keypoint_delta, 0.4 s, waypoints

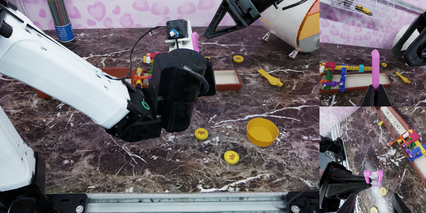R 104 285 489, -74 67 -5, 33 43 84, 47. L 66 333 460, 27 10 96, 94 -25 -24, 7. Camera 540, -2 72 70, 100 2 0

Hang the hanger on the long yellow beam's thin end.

R471528497499496497499498506 L499500501495502501507498498
